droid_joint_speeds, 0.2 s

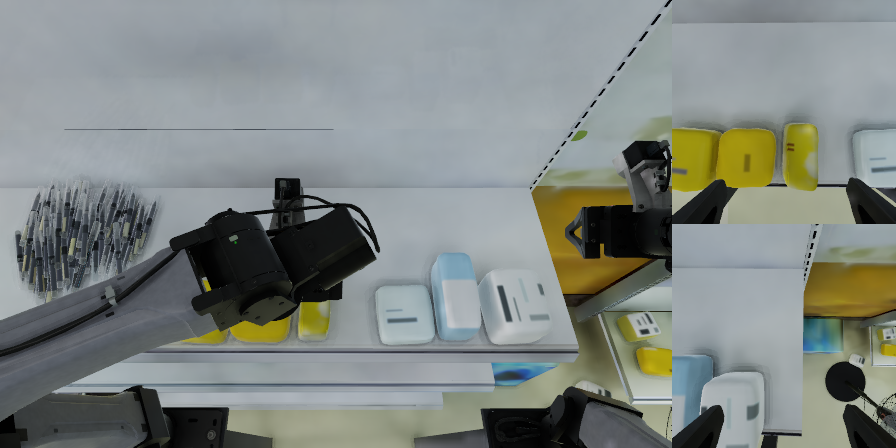R joints -17 64 64 -62 -9 -15, 260 -357 201, 48 3 -88, 2 -100 -2, 88. L joints -62 81 76 -70 -26 -59, 205 91 197, 50 1 -87, 1 -100 -1, 87. Camera -17 31 715, 49 0 -87, 0 -100 0

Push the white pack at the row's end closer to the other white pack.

[0.00, 0.00, 0.00, 0.00, 0.00, 0.00, 0.04, 0.00, 0.00, -0.01, 0.01, 0.00, 0.00, 0.04]
